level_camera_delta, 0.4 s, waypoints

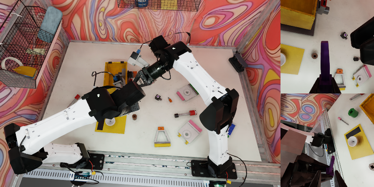R -29 593 359, -81 46 -37, 21 81 54, 20. L -43 636 300, 21 85 48, 93 -32 16, 16. Camera 853, 0 88 48, 100 0 0

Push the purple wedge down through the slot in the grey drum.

R500502495500500498499 L501485510506499497484
